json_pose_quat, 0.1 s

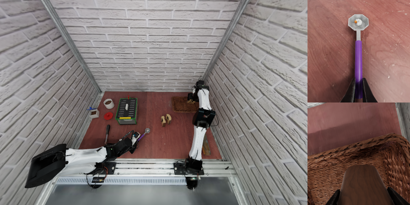R 553 -443 100, 34 -7 -94, -22 -97 -1, 72. L 174 71 26, 55 -48 -69, -66 -75 0, 12. Camera -52 -55 810, 62 -1 -78, 0 -100 1
{"right": {"position": [0.553, -0.443, 0.100], "rotation": [0.017, 0.978, -0.111, 0.175], "gripper": 0.072}, "left": {"position": [0.174, 0.071, 0.026], "rotation": [0.139, 0.859, -0.324, 0.370], "gripper": 0.012}}

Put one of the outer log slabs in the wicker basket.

{"right": {"position": [0.548, -0.444, 0.077], "rotation": [0.018, 0.982, -0.120, 0.144], "gripper": 0.066}, "left": {"position": [0.174, 0.071, 0.027], "gripper": 0.006}}
